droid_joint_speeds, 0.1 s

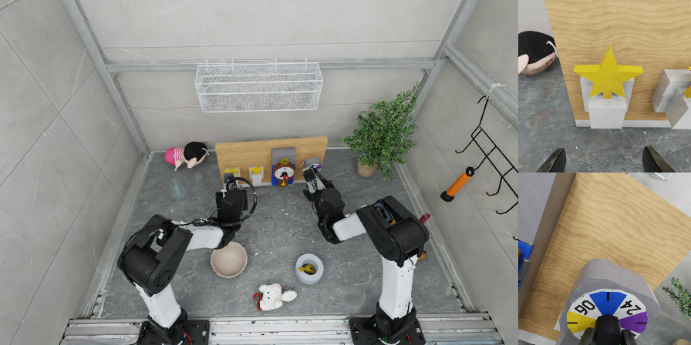R joints 25 115 45 70 21 -28, 481 -151 145, 100 6 0, 5 -88 47, 18. L joints -32 100 43 36 -33 -12, 433 150 122, 95 7 -31, 7 -100 0, 59. Camera -132 49 879, 65 0 -76, -1 -100 -1

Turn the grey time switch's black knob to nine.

[-0.01, 0.00, 0.00, 0.00, 0.00, -1.80, 0.87, 0.00, 0.00, 0.00, 0.00, 0.00, 0.00, 0.38]
